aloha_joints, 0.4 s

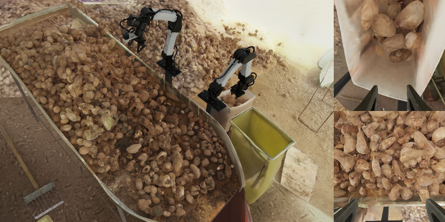R joints -13 76 98 -83 -6 -10, 275 -276 312, 48 -1 -87, -2 -100 0, 94. L joints 173 134 52 -10 -11 -1, -291 233 -161, 1 -19 -98, 11 97 -19, 43. Camera 1114 997 1516, -42 -47 -78, -75 66 0
[3.019, 2.331, 0.910, -0.181, -0.196, -0.010, 0.45, -0.235, 1.335, 1.718, -1.457, -0.107, -0.182, 1.00]

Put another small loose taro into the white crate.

[3.024, 2.324, 0.920, -0.182, -0.205, -0.016, 0.46, -0.235, 1.335, 1.718, -1.457, -0.107, -0.182, 1.00]
